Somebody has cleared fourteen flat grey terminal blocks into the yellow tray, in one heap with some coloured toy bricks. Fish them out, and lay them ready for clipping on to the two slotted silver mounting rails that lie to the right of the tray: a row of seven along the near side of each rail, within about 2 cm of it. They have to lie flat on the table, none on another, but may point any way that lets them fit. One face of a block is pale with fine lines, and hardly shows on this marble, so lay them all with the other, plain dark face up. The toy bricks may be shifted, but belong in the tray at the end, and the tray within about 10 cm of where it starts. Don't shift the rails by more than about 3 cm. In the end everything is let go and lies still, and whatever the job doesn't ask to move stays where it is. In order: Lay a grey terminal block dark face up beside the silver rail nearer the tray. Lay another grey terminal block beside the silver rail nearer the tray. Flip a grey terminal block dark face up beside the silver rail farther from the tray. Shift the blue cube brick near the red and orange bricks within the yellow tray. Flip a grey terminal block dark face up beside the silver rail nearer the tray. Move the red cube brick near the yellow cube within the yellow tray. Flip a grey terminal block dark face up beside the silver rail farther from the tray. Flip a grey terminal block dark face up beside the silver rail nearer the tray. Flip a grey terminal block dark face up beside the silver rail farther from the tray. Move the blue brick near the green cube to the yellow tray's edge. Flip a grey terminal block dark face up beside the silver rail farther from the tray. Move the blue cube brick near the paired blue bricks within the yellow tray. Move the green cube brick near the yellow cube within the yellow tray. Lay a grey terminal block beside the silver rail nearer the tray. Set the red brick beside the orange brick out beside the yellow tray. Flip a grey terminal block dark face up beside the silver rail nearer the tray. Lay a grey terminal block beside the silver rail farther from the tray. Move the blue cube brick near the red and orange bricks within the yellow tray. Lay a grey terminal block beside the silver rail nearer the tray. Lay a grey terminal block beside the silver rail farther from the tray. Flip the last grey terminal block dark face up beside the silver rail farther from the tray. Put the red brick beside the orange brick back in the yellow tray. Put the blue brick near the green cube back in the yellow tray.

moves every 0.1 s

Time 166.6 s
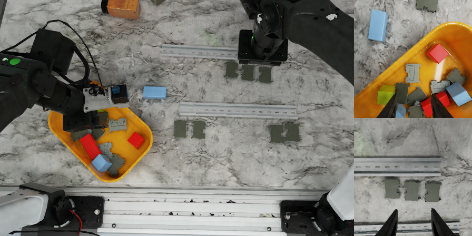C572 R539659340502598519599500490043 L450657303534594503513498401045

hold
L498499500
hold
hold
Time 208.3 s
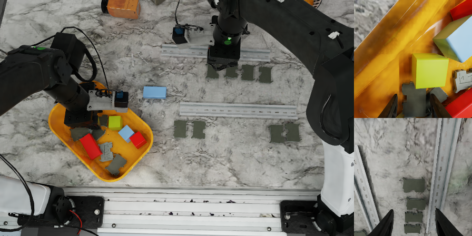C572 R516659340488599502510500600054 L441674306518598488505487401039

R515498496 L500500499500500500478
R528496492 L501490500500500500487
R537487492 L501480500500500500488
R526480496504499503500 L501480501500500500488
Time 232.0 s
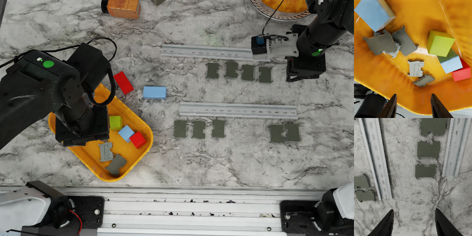C572 R557654330488599501510500600054 L446657289499599485598504518045

L503497500503499499500
L503497500
L503497500
L503497500
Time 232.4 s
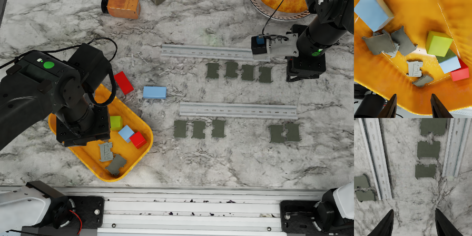C572 R557654330488599501510500600054 L446657289499599486598503519045

L502498500
hold
hold
hold
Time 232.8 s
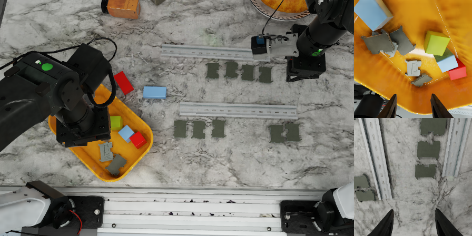C572 R557654330488599501510500600054 L447656289500599487598502519045

hold
L500512500
L500522499
L500525499499501499500
L502523502
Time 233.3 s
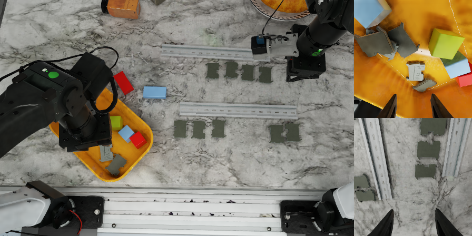C572 R557654330488599501510500600054 L446662288500599485598503519045

L503520505
L503518505
L502516504
L502510504
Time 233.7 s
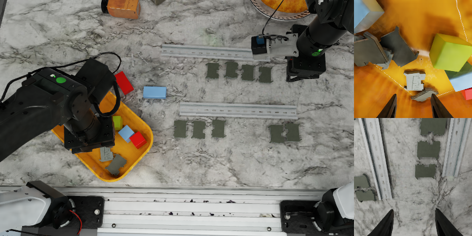C572 R557654330488599501510500600054 L446667288500599486598502519045

L501509503
L501509502
L500511501
L500512500
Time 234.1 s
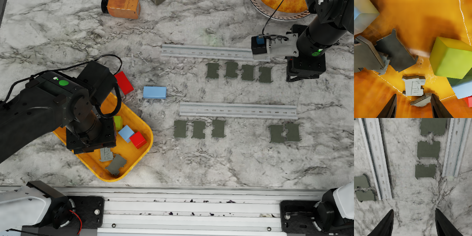C572 R557654330488599501510500600054 L447669288501599487598502519045

L501511501
L501508501
L501505501
L500503501
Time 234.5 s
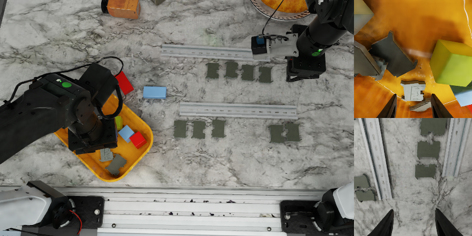C572 R557654330488599501510500600054 L447671288501599487598502519045

L500502500
L500502499
L499502499
hold
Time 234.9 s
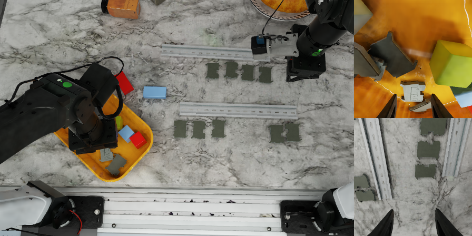C572 R557654330488599501510500600054 L447672288501599487598502519045

hold
L500504500
L500506499
L500507499
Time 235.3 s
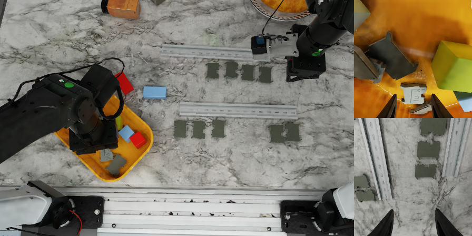C572 R557654330488599501510500600054 L447673288500599486598502519045

L500507499
L501506501
L501505501
L501502501
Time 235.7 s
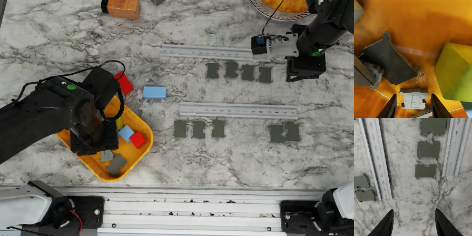C572 R557654330488599501510500600054 L447675288500599486598503519045

hold
hold
hold
R493496499499504504515 L501500500500500499478
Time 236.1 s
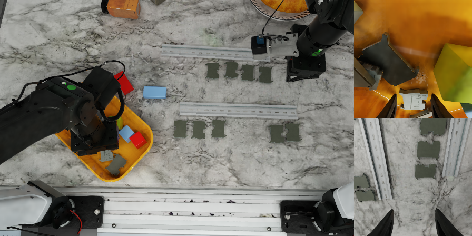C572 R557654330488599501510500599057 L447675288500599486598502519041

R487493498499508507515 L500500500500500499478
R481489496497514512509 L502491502500500500487
R477486495496518516500 L504481505500500500488
R475483495495520519500 L509474509505505496488
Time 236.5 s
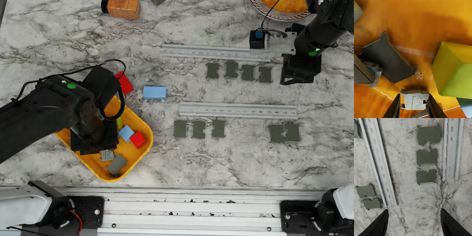C572 R553652329480598501521503598068 L448673289501599486598502518035

R475482494494521521500 L513470512511510493488
R475482494493522522500 L515471511514514491490
R474483493492522523500 L517472512516516490490
R476484494491522524500 L519473515516517489490
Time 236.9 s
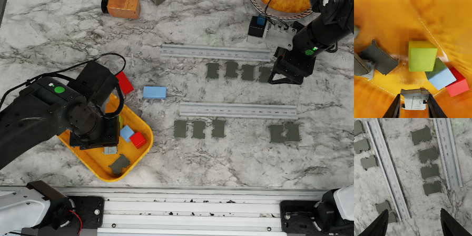C572 R546648327463593501537514592068 L452666291508600498600492505035

R476484495491522525500 L520473518517518488490
R476483497491521525500 L523472521519519488490
R476482498491520526500 L525471523520519487490
R475481499490519526500 L526470524521519486490
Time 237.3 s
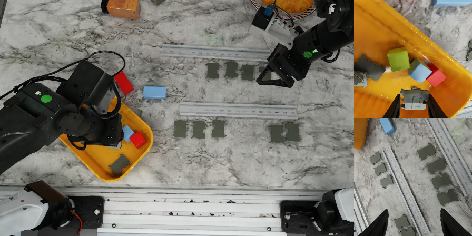C572 R540645325445583502550531581068 L456660294519598509597482486035

R476481499490518526500 L526469525521519486490
R476480500490518527500 L527468525521519486490
R476479500490517527500 L528467525522519485490
R476477502490517527500 L528466526522520485490
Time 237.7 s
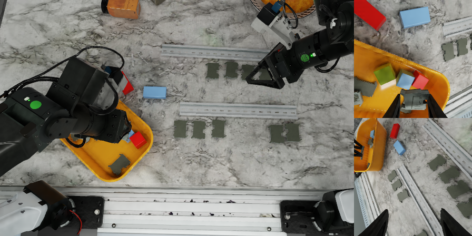C572 R533642323429570505554550568068 L462655298533593519591475466035

R476476503490516528500 L529464526523520484490
R476476503489515528500 L529464525523520484490
R476475503489513528500 L528462526524519484490
R476474504489512528500 L527462526524519484490
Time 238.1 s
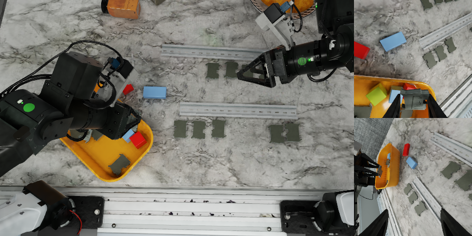C572 R528639322416554510551569551068 L469649302548584525579471446035

R476473504490512528500 L527461525524519484490
R475472502490510528500 L527461525524519484490
R475470503491509528500 L527460524524520483490
R476468505492507526500 L527460524525520483490
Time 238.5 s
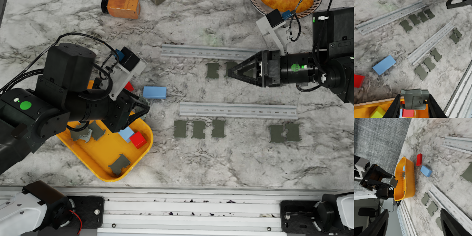C572 R522637321408536515539586534068 L475643306563573528565471429035

R477466505493507525500 L527460523525520483490
R477465505494506524500 L527459523525520483490
R478464504495506524500 L527459522525520483490
R479463504495506524500 L526457522525520483490
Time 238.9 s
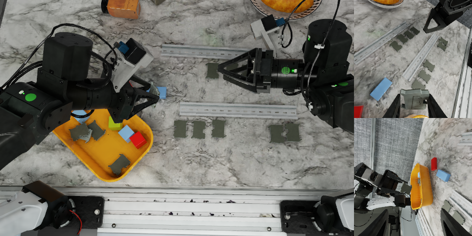C572 R515633320403519518522595520068 L481638310576560526548476415035

R480465505495506524500 L526454522526521483490
R482469506493507523500 L525452521526520483490
R485471506493507521500 L522454519525518484490
R489471506495507519500 L519458516523515485490
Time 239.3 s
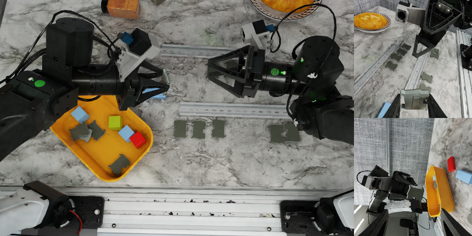C572 R509629320402504521505600507068 L488632314586547520530484406035

R494475506499506515500 L513464512519511488490
R495479505500505513500 L511466512517509489490
R494483505500504511500 L509467512516508490490
R493486504500504510500 L509468513515507491490
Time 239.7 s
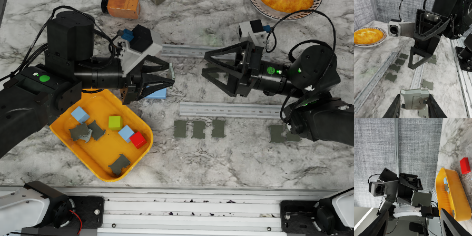C572 R507626320403495524496600502068 L490628316591539516521490403035

R493487504499504509500 L508470512514507491490
R494487504499504509500 L508471511514507492490
R494488504499504509500 L507471511514507492490
R496490504500504508500 L505473510513506493490
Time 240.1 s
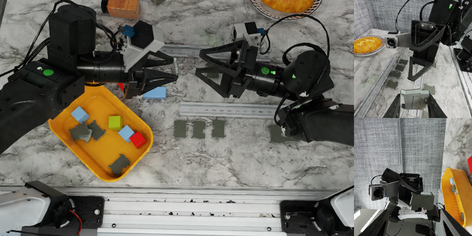C572 R504624321404491526490599497068 L493626317593535513516495401035

R498491504502504506500 L503476509511504493490
R501490504504503505500 L502478508509502494490
R501492503504503504500 L501480507508502495490
R501493503504502503500 L501482507507501496490
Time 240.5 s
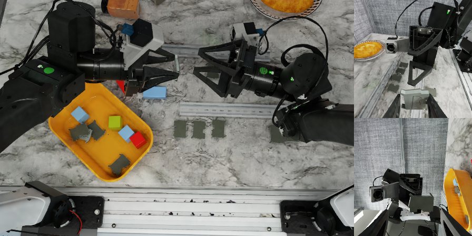C572 R503623321404489527487599497068 L493624318594532512514497401035

R501494503503502503500 L501483507507501496490
R501495502503502502500 L501484506507501496490
R501496501503501502500 L501489504505501497490
R501497500 L500494502
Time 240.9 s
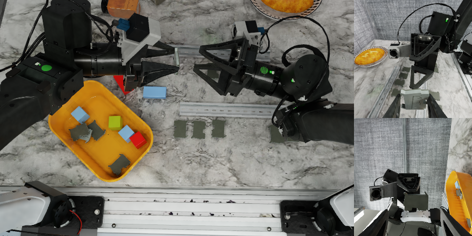C572 R504622322405486528485599500068 L493621319595528513513502401035

L500498501
hold
hold
hold
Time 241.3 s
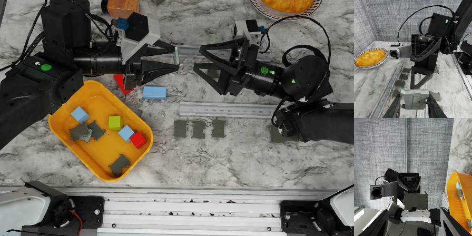C572 R504622322405485528485599501068 L493620319595527513512503401035

hold
R492500498499501498500
R485500497
R481499496499501497500
R487495499
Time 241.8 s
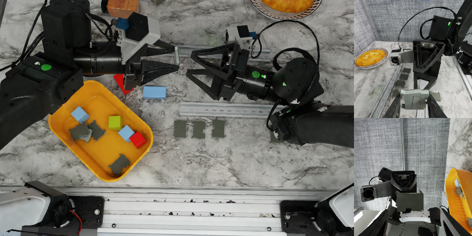C572 R499624319405488528487599497068 L493620319595527513512503401035

R490491502502503499500
R491488504503503500500
R489487502504502500500
R489487502504501500500
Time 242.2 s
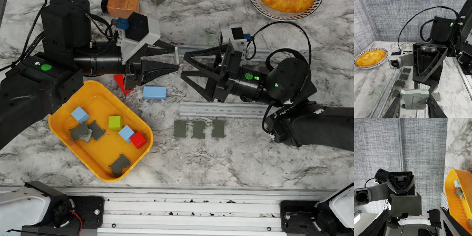C572 R497624319405490529488599496068 L493620319595527513512503401035

R492487502504501501500
R492487502504501501500
R492488502504501501500
R492488502504501501500
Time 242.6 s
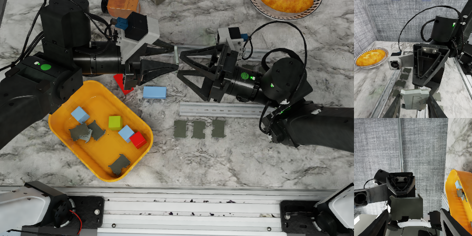C572 R495624320405490530488599497068 L493620320595527513513503401035

R493488501504500501500
R494489500504499500500 L501501498
R495489500504499500500 L502501498
R495489500504499500500 L501501498
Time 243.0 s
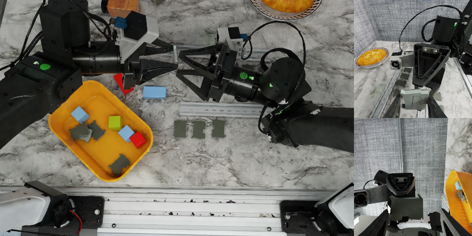C572 R495624320406490531488599497068 L493620320595528514513503401035

R495488499504499501468
R496489499504498501468
R496493497503498500482 L502499498
R497501496 L503497497
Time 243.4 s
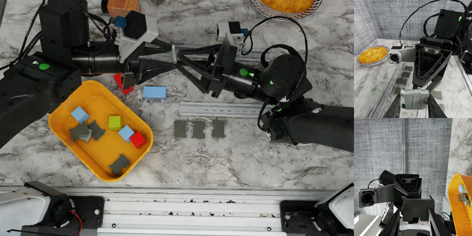C572 R494621321406488532487599500037 L492621321595529515515502401035

R497501496 L503497497
R497501496 L503497497
R497501496 L503497497
R497501496 L503497497
R497501496 L503497497
R497501496 L503497497
R497501496 L503497497
R497501496 L503497497
R497501496 L503497497
R497501496 L503497497
R497501496499498500531 L503497497
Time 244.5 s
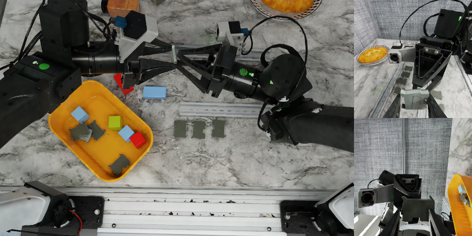C572 R494621321406488532488599500044 L492621321595529515515502401035

R497501496500498500531 L503497497
R497498495501498501518 L503499496
R501498500 L501499498
R503499502
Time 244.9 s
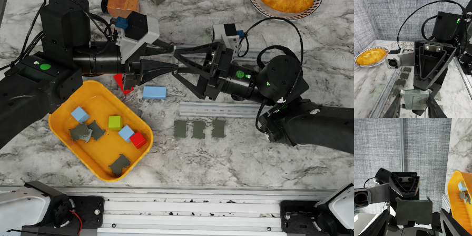C572 R493621319405489530488599500068 L493620320595528513513502401035

R503499502
R511500503
R517502504
R522504504
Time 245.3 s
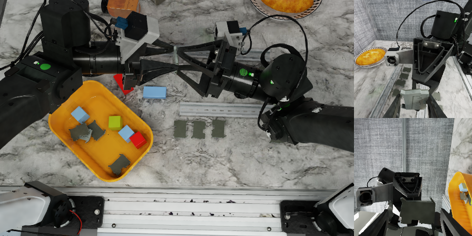C572 R495620321405487530487599502068 L493620320595528513513502401035

R521506501
R518507497497499499500
R514505496
R513504497
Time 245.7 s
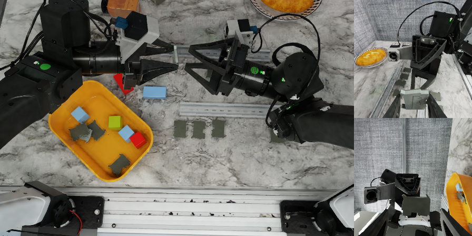C572 R500621321405487530487599502068 L493620320595528513513503401035

R513505497
R513506498
R513505497
R510504497
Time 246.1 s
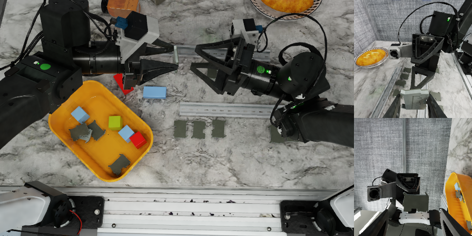C572 R502621322405487529487599502068 L493620320595528513513503401035

R507504497
R505504497
R504505497
R505505498
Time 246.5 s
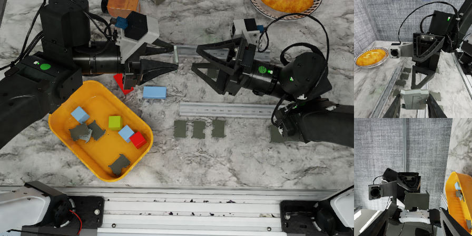C572 R503621321405487529487599502068 L493620320595528513513503401035

R505505498
R504504499
R502502500
hold
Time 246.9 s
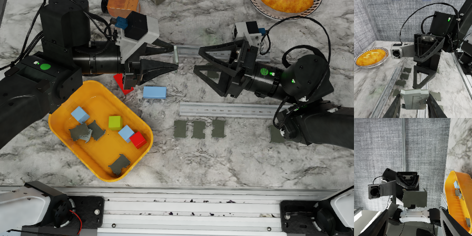C572 R504622321405488529487599500068 L493620320595528513513503401035

hold
R492500500
R484498500500499500500
R480497500
R482497502
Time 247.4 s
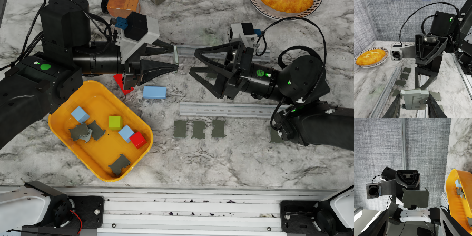C572 R501621319405487528487599500068 L493620320595528513513503401035

R484498505
R485501506
R484502505499501499500
R483502505
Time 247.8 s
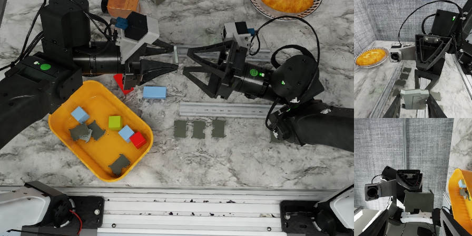C572 R498620319405487527486599500068 L493620320595528513513503401035

R486503506
R486503505
R486504505
R486504505
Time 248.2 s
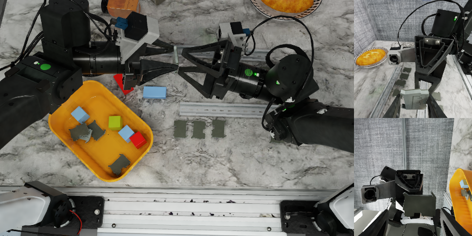C572 R496620319405487527486599499068 L493620320595528513513503401035

R489504505
R491504506
R493504505
R493504505
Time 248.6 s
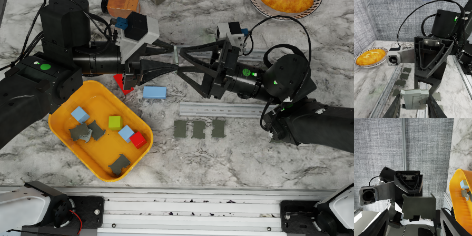C572 R495620319405487528486599499068 L493620320595528513513503401035

R492504505501500498469
R494503504500500499469
R496502502500500499482
R498500501501500500491
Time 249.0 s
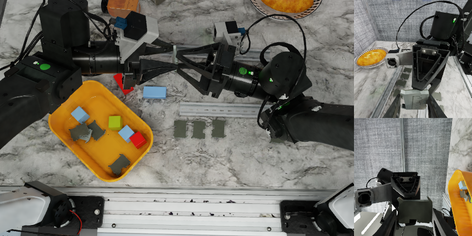C572 R494621320405488528487599499046 L493620320595527513513503401035

R498499501501500500491
R498500501501500500491
hold
hold
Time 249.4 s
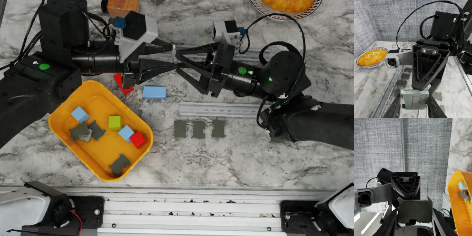C572 R493621321405488528488599499046 L492620320595527514513504401035

L502501499
L502501498
L502501498
L502501498
L502501498
L502501498
L502501498499500501516
L502500498499500501516
L502500498499500500513
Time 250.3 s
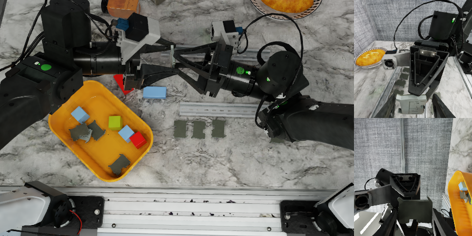C572 R492621321405488528488599500046 L493620319595528513512503401049

R503500500 L499500501
R503500500 L498499503
R503500499 L498499503
R512504498 L490501498
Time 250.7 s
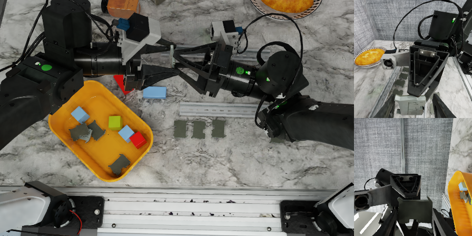C572 R492621321405488528488599500046 L493621319595528513513502401050

R520509497 L483503493
R525515494505498494490 L477509486502505506500
R525516491511496489490 L476511480503510511500
R522515486517493485490 L478516474504516516500
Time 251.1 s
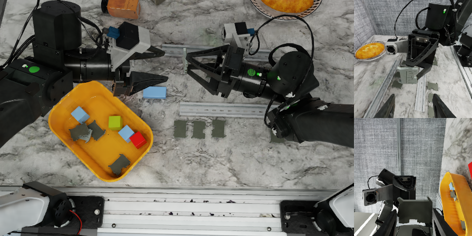C572 R499625321404493528494600504046 L487624317593535512511504401050

R521516482519491482490 L479517470504519518500
R520522481519490480490 L478521468503520519500
R520529481517490478490 L477526466502520520500
R520533480516489478490 L476528465501519521500
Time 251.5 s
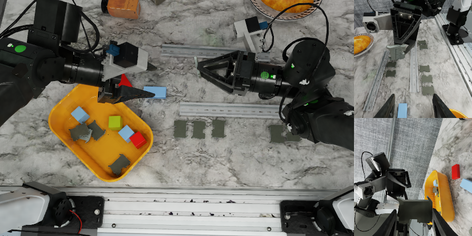C572 R505628318403506522511596524046 L481628310586551499493511401050

R520533481516489478490 L475526466502519521500
R520530481516488478490 L474524468502519521500
R519526482517487479490 L474524469502519521500
R520524482517486479490 L474523469502519522500
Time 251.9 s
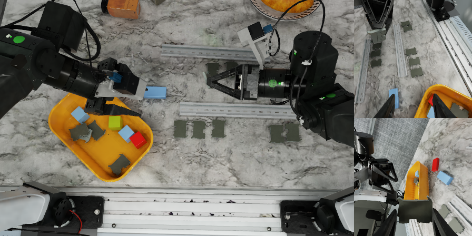C572 R511636315404524517529586541046 L474636302573567489474512404050

R521525481516486480490 L475523469502519522500
R522526479514485480490 L474521470502518522500
R522525478514485480490 L475521469502518521500
R523524479514485480490 L474520469501518522500
